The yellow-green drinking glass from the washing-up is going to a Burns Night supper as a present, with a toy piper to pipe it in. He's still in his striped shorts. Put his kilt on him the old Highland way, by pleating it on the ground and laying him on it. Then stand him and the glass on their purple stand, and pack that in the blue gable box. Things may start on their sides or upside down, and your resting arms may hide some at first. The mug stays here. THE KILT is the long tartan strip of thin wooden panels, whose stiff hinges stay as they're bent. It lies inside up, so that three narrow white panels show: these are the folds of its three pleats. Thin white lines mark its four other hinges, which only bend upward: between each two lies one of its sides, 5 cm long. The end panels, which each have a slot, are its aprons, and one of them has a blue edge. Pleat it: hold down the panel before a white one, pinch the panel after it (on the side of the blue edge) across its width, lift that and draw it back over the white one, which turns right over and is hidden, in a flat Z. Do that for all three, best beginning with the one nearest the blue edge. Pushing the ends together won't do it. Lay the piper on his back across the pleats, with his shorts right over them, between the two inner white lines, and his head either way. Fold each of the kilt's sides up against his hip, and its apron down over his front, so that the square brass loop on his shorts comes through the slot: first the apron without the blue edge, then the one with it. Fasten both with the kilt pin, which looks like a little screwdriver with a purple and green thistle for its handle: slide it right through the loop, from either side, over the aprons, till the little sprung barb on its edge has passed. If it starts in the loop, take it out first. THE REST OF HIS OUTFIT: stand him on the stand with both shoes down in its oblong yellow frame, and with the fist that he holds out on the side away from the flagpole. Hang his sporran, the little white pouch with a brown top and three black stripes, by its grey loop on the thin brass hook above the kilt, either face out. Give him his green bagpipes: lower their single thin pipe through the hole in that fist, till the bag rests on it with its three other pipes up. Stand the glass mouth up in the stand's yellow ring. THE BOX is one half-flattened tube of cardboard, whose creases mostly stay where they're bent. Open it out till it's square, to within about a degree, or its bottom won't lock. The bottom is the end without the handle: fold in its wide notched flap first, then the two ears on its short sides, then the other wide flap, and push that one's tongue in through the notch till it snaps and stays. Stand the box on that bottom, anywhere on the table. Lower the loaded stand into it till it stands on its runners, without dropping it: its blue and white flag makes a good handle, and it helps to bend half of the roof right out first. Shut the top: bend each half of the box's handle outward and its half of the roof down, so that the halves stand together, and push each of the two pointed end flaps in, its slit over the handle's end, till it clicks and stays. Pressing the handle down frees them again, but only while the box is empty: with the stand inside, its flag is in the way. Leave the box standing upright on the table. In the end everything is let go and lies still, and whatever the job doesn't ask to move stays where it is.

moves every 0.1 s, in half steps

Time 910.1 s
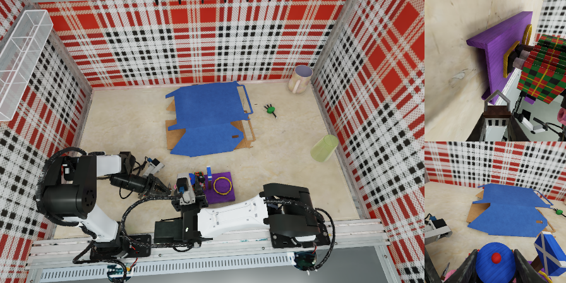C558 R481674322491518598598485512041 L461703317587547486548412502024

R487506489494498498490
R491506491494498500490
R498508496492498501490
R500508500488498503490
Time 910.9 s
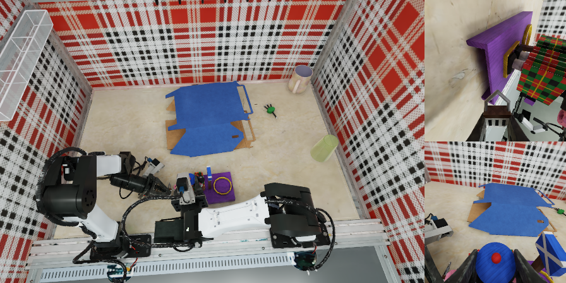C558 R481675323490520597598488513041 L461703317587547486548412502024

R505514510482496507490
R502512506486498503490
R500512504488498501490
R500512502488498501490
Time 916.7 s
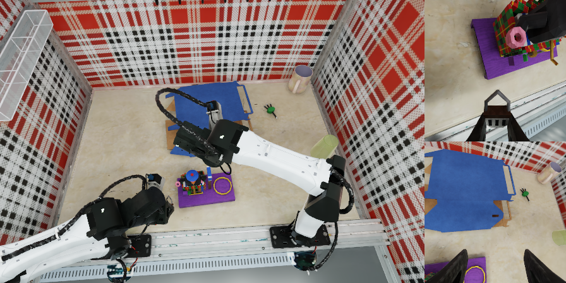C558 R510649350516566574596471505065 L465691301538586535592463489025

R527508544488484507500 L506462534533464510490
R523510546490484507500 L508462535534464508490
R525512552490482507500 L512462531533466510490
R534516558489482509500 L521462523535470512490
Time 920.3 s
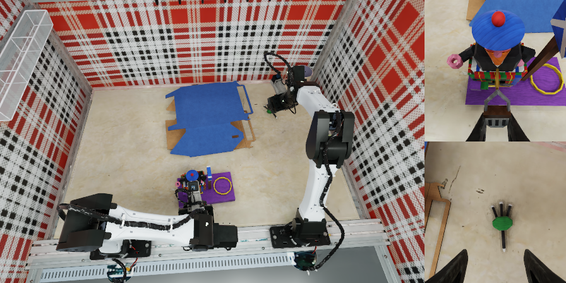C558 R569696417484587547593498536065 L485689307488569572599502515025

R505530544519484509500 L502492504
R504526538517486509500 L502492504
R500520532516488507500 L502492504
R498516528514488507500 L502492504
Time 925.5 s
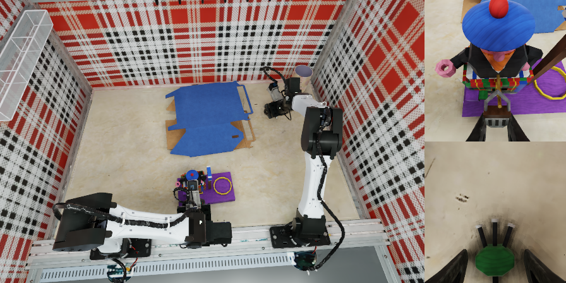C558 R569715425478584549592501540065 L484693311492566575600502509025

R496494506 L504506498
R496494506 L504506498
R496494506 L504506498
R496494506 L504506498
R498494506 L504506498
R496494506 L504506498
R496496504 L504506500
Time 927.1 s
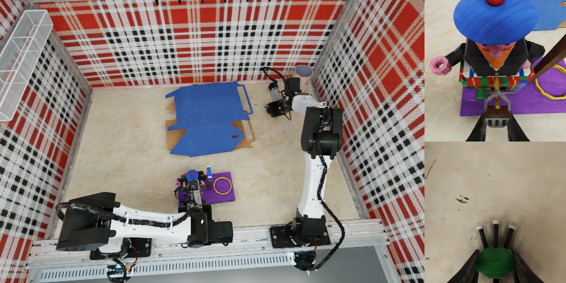C558 R569715426477584550591500541037 L484695311491567574599502510025

R498496502502498502488 L496506502500502502520
R498496502502498502488 L494506500500502504520
R498496502 L494506500500502504515
R498496502 L494506500
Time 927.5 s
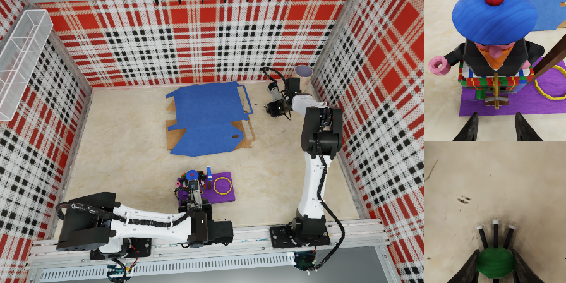C558 R569715426477583550591501541037 L485695311491567574599502510043

R500496502 L494506500
R500496502 L494506500
L496504500500502502500
L498502500500500498500
L501496488498502500500
L501492476
L502488470498502502500
L504488474
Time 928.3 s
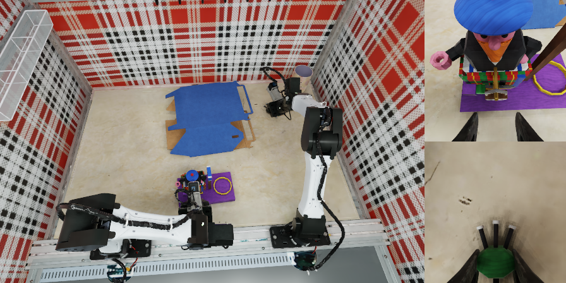C558 R569714426476583550591501542037 L485694309492567573600502510043

L501490478
L497492480
L497492478
L499490478
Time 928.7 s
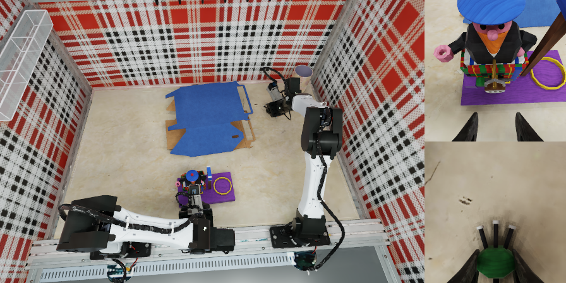C558 R568714426476583550591501542037 L486693306492568573600502510043

L497492484
L497494490
L496498498
L496502502502498500500
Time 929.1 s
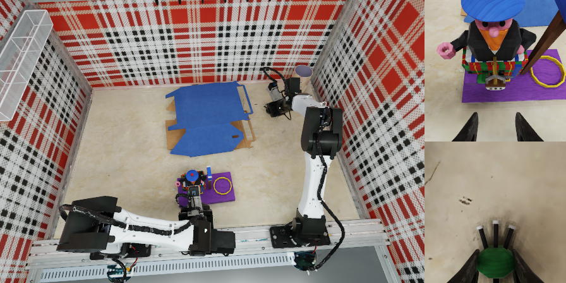C558 R568714426476583550591501542037 L485693305491568573599502510043

L498504502
L498502500
hold
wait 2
R506472496498504496490 L476474495504502500500
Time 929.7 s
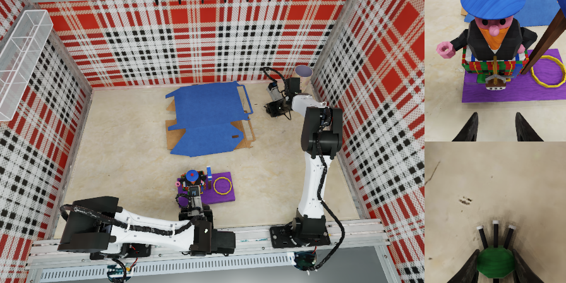C558 R568714426476583550591501542037 L485693305491568573599502511043

R512446493495506492490 L455448487508502502500
R497422488495502492490 L439438484496492504522
R483396489499498492490 L435436482482480503522
R480404493502496494490 L449456487482480505512
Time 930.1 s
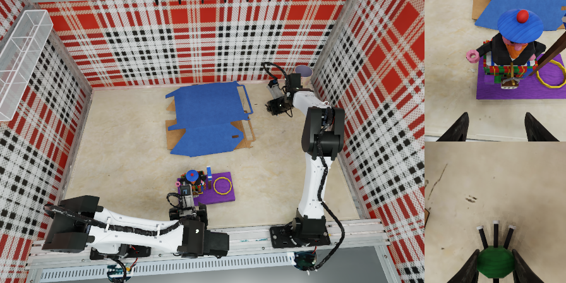C558 R568708424477585548591501542037 L480686303489570571599501514064

R465416482502492496490 L453468487480480507500
R456432467498490498490 L447478489479480511500
R447436455494488500490 L442476490475476510500
R453446457494490500490 L452474491480480507500
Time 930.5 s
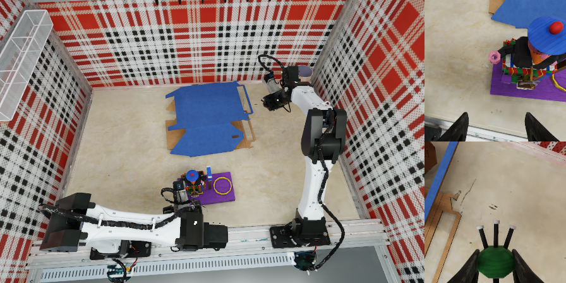C558 R560697421475584548588500547037 L474683303480575562597506524065

R453442457494488500490 L453474489479482509500
R455442455494488500490 L449476489477482511500
R451436453494488500490 L442476490475480510500
R456438461496490500490 L450478491477484509500
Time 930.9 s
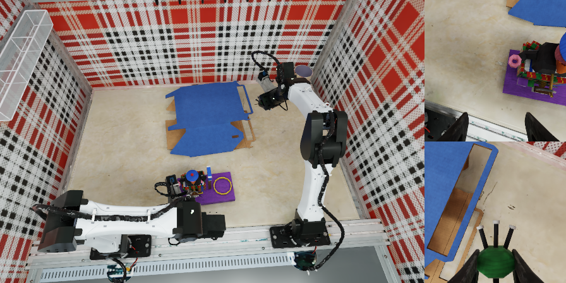C558 R552690415472585544585501553037 L468681303471581551593512535065

R452430463498492500490 L448478491477486509500
R450426465500494500490 L444480493475484508500
R446418465500494500490 L440480496471480510500
R439430456500494498490 L438486500472480502500
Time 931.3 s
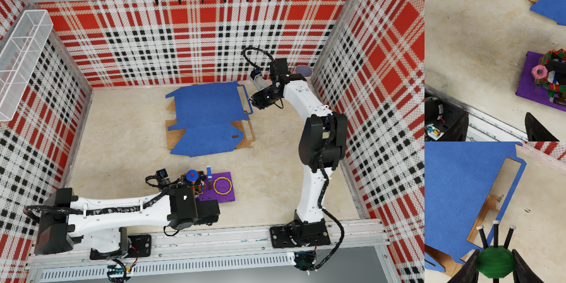C558 R544683411469585542582501558037 L462680304464584541589517543065

R435446448498494498490 L440494504472482494500
R436466440494494496490 L442502504475484488500
R461484453492498496490 L456506497478492493500
R460494459494498496490 L464508502479494491500
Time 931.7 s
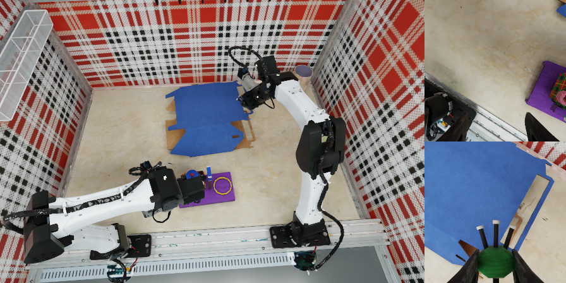C558 R532677404466585540577501564037 L453679306465589528584517552065

R454494465500498498490 L463508508479494489500
R440488462504496498490 L453508517479488485500
R447478475508498500490 L465506508483494487500
R443474478510498501490 L471506510483496487500
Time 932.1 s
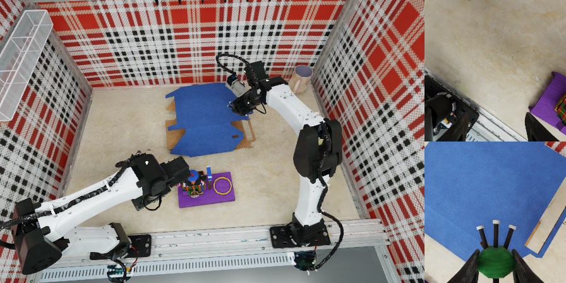C558 R522678398464585537573501568037 L447680310468593518579516559065

R445478475508498500490 L469510512481496485500
R440484468506498500490 L461510520479490483500
R452486473 L469508512483496485500
R446486471504498500490 L475504518485498483500
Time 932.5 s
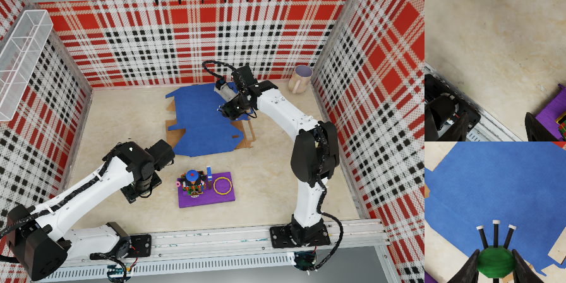C558 R512678392462585536569501572037 L440681314472596507574517565065

R446484471504498500490 L476502527485498479500
R436484466504498498490 L470498538485492477500
R450484473504500498490 L484496533489496481500
R445484475506498500490 L484496529489498481500
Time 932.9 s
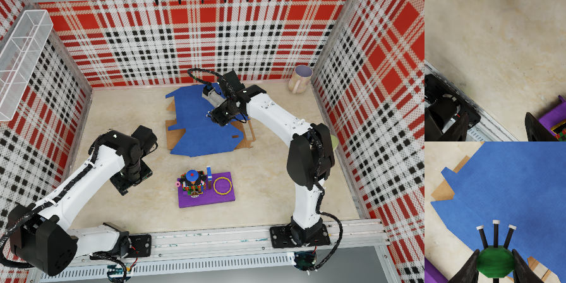C558 R501678385460585534565500576037 L433682318479598497569517571065

R443484476506500500490 L478498525485496481500
R433482476506498502490 L464498526483490479500
R443482482506500502490 L473496518485496483500
R439486478504498500490 L477498515485496481500
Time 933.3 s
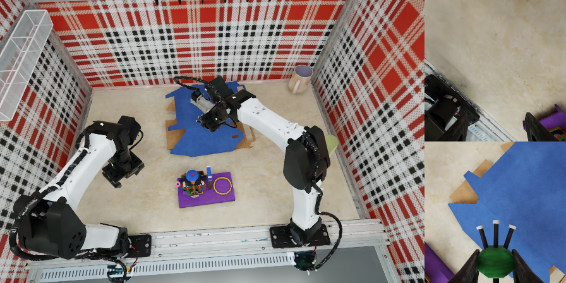C558 R492677379458585532561500579037 L427682323486598488563518575065

R439496476500498496490 L477498515483494481500
R434504468498498494490 L471500520479488479500
R450516471495500492490 L479498515483492483500
R452524467495500492490 L483500517487492479500
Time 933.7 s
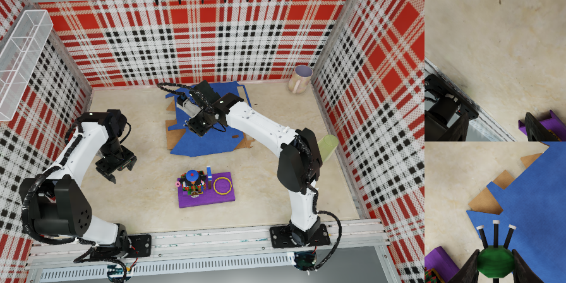C558 R481675372455584530556500583037 L421684327495598479558520579065

R448520471495500492490 L485500519491490477500
R436516470498498494490 L476502529492486475500
R449512479498500494490 L485502521493490480500
R445518477500498496490 L488506531499490478500
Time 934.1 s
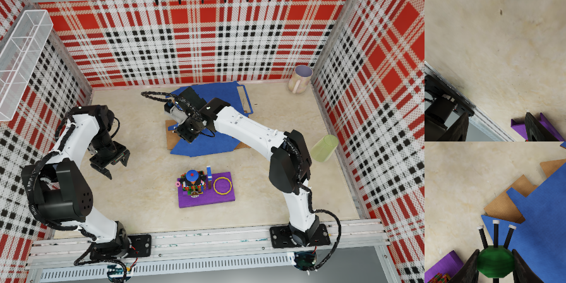C558 R471676366454585527551500586037 L416686331504597475553519583065

R439520482502498498490 L490508539507488476500
R427522481504496500490 L483512555512484475500
R438520490 L487512549513488479500
R437528486504498502490 L491514554513488477500
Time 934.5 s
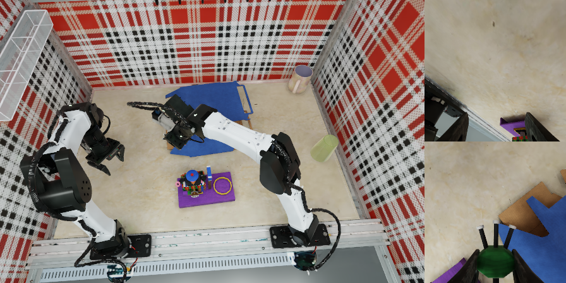C558 R461679361453585525547500588037 L412689337515596478546513588065

R439538486504496502490 L493514554514486475500
R433548484506496502490 L488518561512482473500
R444540491 L495512548511486479500
R443542488504496502490 L497510546511486479500
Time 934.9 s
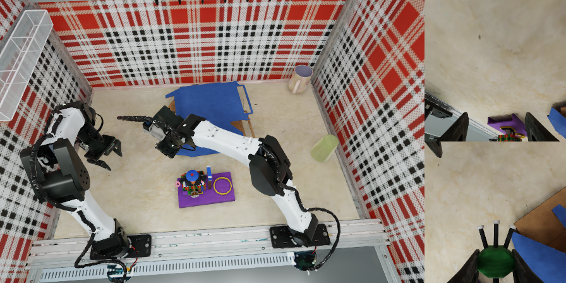C558 R454687356452585522542500591037 L409693344526595482539507592065

R442544492504496502490 L497508548511484477500
R434552490506494504490 L490512558512478475500
R446550491504496502490 L491512550509480477500
R445554485504494502490 L502504532507488482500
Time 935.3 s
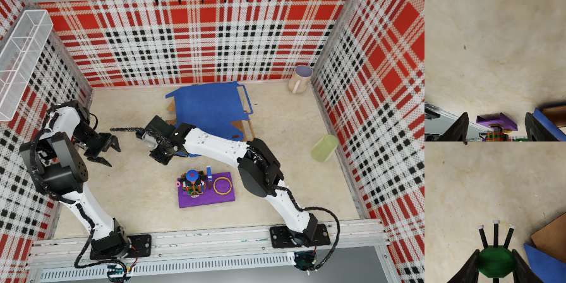C558 R447694352451585520537500593037 L406696349535593487531502595065

R441554484504492502490 L509494521507494488500
R433558482506492504490 L511490515506496492500
R441550486504492502490 L509490513506496492500
R445554479502488504490 L510490503502498494500
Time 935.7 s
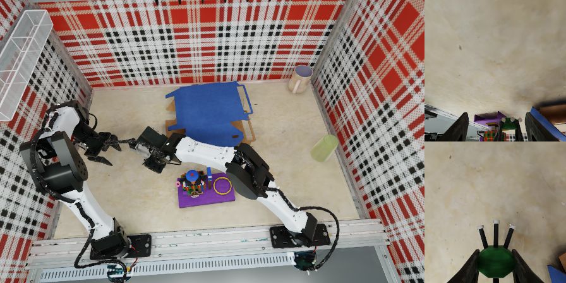C558 R439703348450585517533500595037 L406696350537592488530500595065

R447552481502486504490 L510490495498498496500
R459540485502488504490 L510490495
R475544490502492502490 L510490495
R490544493500496500490 L510490495
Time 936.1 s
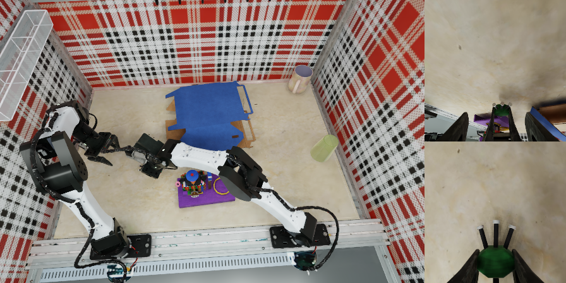C558 R435709345448584514527501596037 L406696350537592488530500595065

R496546498500498498490 L510490495
R502556498 L508490495
R502556500 L508490497
R502556500 L506492498
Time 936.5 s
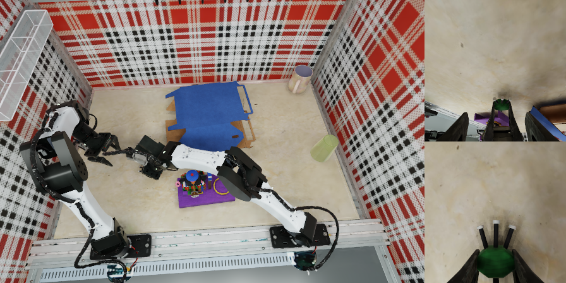C558 R435712345448584514527501596037 L407696350538592487529502596065

R500548500 L506492500
R500540500 L506492500
R500528504 L506492500
R502522506500502498490 L506492500
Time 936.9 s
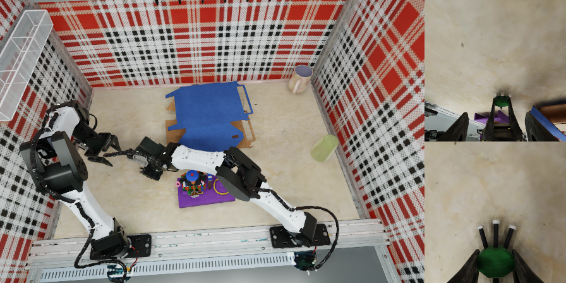C558 R434714345448584514526501596037 L407696350538592487529502596065

R501518510 L506492500
R501514512500504500490 L506492500
R499512512 L504492500
R499512510 L504492500
R500512508 L504494500
R500512508 L504494500
R500512508 L504494500
R500512508 L504494500
R499512510 L504494500
R500512508 L502494500
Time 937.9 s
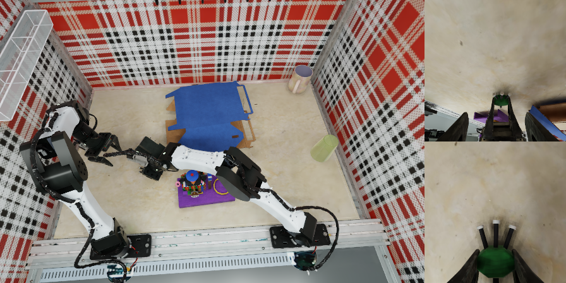C558 R434714345448584514526501596037 L407696350539591487529501596065

R500512508 L502494500
R500510508 L502496500
R500512508 L500496500
R500510508
R500510508
R500512508
R500510508
R500510506
R500512506
R500512506
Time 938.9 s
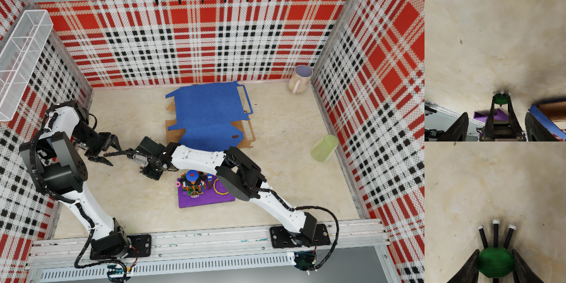C558 R434714345447584514527501596037 L407695350539591487529501596065

R500510506
R500512506502502498525
R500512506500502498525
R500512506500502498518
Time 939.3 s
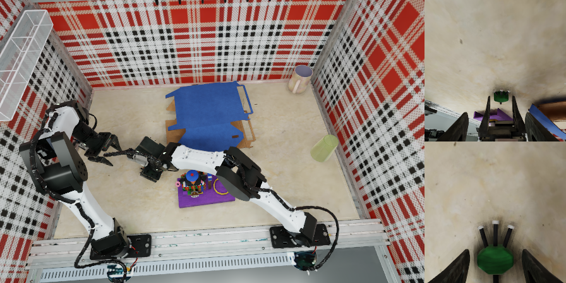C558 R434714345447584514527501596061 L407695350539591487529501596065

R500512506
R500512506
R500510506
R500508506
